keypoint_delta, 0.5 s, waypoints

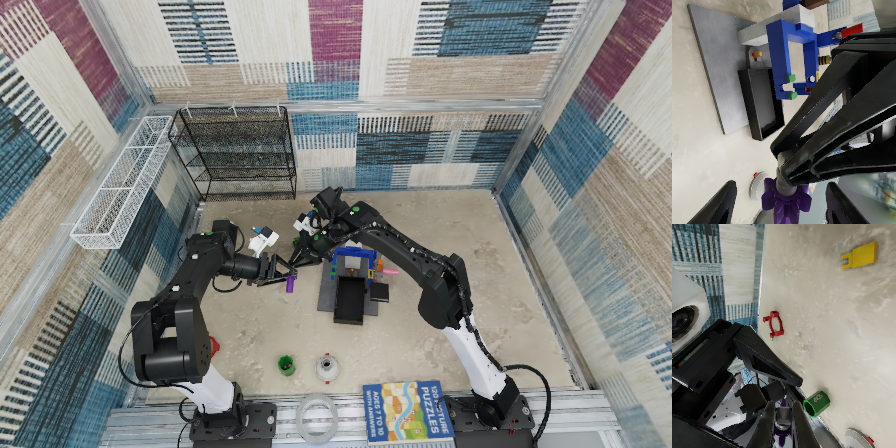R -125 727 440, -76 61 -23, 58 80 16, 11. L -140 736 410, 85 53 8, 53 -82 -21, 61. Camera 915, -2 79 62, 100 2 0

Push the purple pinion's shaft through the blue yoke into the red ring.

R500500500507509502494491498 L508500497501499499495505505
